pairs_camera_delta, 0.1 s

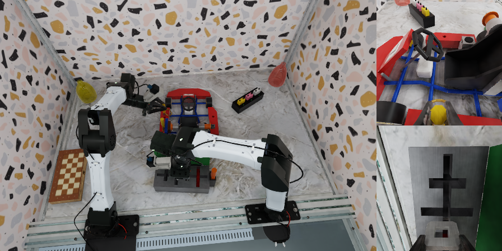R -37 174 833, -12 55 83, 3 -83 55, 35. L -108 -82 1001, 91 18 37, 6 83 -56, 14. Camera 910, -2 -54 -84

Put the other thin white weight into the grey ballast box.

R: position x=-6 y=-1 z=+7 rotation rx=+1.0 ry=-0.3 rz=+1.3 grip=-11 | L: grip=-14
